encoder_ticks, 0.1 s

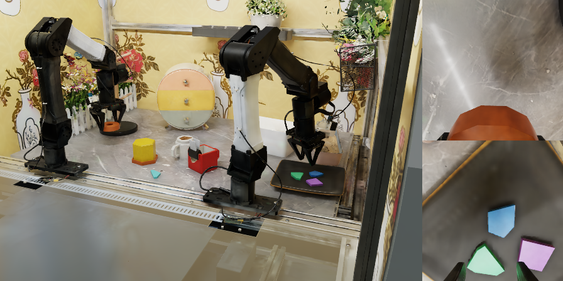R joints -26 83 49 -45 1 13, 241 -431 70, 16 -12 -98, -62 -78 -1, 47. L joints -5 90 60 -60 0 -76, 265 285 84, 0 0 -100, 95 -30 0, 68. Camera -887 -568 528, 87 34 -34, 37 -93 0
1750,2989,2604,1534,2065,2191,47,1991,3075,2732,1369,2053,1179,68

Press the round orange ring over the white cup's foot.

1731,2995,2592,1588,2070,2170,48,1991,3075,2732,1369,2053,1179,57
